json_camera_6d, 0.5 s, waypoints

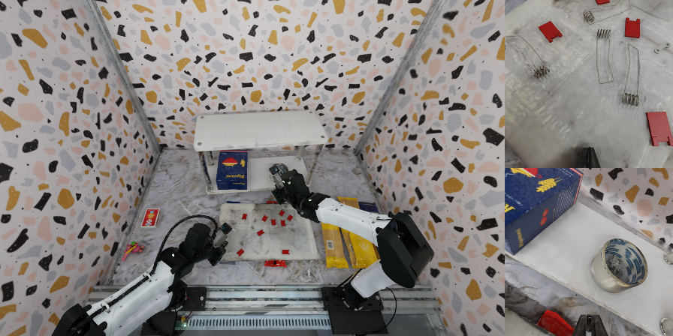R 107 64 861, -26 -26 93, 83 -55 8, 5. L -105 294 808, 53 10 84, 66 57 -49, 0. Camera 864, 1 -65 -76
{"right": {"position": [0.107, 0.064, 0.861], "rotation": [-0.491, -0.795, -0.357, 0.831, -0.550, 0.083], "gripper": 0.005}, "left": {"position": [-0.105, 0.294, 0.808], "rotation": [0.526, -0.816, -0.240, 0.662, 0.570, -0.487], "gripper": 0.000}}

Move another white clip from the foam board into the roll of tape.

{"right": {"position": [0.126, -0.012, 0.953], "rotation": [0.024, -0.903, -0.429, 0.995, -0.018, 0.093], "gripper": 0.001}, "left": {"position": [-0.106, 0.296, 0.809], "rotation": [0.528, -0.817, -0.231, 0.668, 0.568, -0.480], "gripper": 0.000}}
